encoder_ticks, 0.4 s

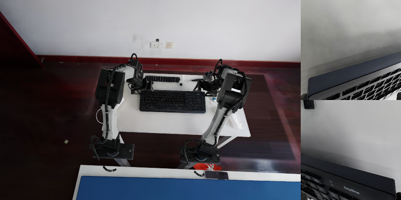R joints -17 122 85 -55 -28 -17, 387 -269 64, 10 46 -88, 0 -89 -46, 94. L joints -11 118 76 -40 26 -14, 379 82 61, 5 -46 -89, 2 -89 46, 94. Camera -198 30 952, 50 2 -87, 5 -100 1
1849,3441,3010,1423,1731,1855,94,1924,3386,2917,1590,2342,1883,94

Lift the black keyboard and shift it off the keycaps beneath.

1856,3339,2924,1349,1643,1842,94,1888,3280,2849,1597,2437,1867,94
